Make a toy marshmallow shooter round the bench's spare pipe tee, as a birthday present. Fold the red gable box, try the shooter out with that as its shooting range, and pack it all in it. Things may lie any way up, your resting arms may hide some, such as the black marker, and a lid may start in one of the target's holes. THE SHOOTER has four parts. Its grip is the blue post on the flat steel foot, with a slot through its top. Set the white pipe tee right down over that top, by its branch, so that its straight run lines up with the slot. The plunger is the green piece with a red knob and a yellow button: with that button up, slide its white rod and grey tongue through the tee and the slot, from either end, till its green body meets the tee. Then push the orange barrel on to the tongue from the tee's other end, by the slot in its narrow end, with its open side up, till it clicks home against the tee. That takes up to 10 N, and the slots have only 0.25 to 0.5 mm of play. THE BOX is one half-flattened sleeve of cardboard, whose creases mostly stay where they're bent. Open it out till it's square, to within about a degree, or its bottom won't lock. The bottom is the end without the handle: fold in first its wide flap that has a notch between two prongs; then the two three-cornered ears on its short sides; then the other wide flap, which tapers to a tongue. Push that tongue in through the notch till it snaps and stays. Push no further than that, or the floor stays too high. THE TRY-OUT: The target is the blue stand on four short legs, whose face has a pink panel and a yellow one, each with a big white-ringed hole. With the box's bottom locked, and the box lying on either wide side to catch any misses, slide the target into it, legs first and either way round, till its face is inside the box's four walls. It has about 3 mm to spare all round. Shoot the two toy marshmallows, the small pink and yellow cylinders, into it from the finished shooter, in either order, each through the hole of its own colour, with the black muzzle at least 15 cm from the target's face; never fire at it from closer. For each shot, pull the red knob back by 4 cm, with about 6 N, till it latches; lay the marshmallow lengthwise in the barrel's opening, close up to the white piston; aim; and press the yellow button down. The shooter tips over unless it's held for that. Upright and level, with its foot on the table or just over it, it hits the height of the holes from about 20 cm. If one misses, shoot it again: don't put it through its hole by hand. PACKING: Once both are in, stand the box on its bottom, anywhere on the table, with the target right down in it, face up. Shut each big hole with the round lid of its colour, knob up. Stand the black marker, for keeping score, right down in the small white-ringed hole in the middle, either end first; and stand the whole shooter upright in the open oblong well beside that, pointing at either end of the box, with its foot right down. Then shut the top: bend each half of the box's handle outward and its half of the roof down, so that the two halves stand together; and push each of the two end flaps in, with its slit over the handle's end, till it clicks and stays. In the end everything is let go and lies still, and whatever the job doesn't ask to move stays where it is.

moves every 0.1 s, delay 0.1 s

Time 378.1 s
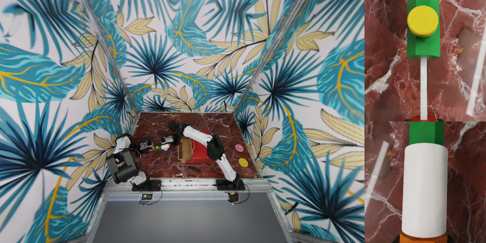C551 R478703345454588484469501595033 L435702333553583515529499404020

R490499497501499503490 L504500502
R490499497501499503490 L503500501
R490499497501499503490 L503500501
R490499497501499503490 L503500501
R492499499 L503500501
R492499500 L504500501
R492499500 L504500501
R493499499 L504500500
R492499499 L503501500
R492499499 L503501500
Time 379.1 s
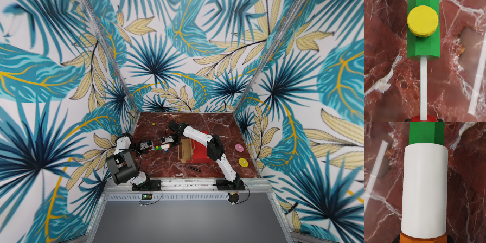C551 R478703346455588485469501595033 L435702333552584516529500404020

R492499499 L503501500
R492499499 L504501500
R492499499 L503501500
R493499499 L503501500
R494499498 L503501500
R494499498 L503501500
R494499498 L503501500
R494499498 L503501500
R494499498 L503500500
R494499498 L502500500
R494499499
R495500499
R495499499 L502500500
R495499499 L502500500
R495499499
R496499499 L501500500500500499540
R497499499 L501500500500500499540
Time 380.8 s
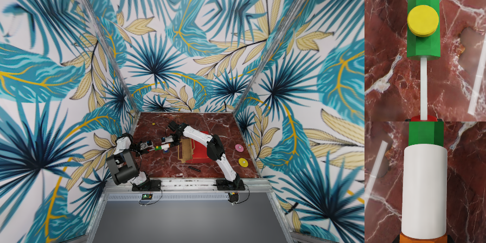C551 R477703346454588485469501595033 L435703333552584516529500404024

R497499499 L498490498500500498532
L498479493499501496500
L500478493499502495500
L500474492499503495500
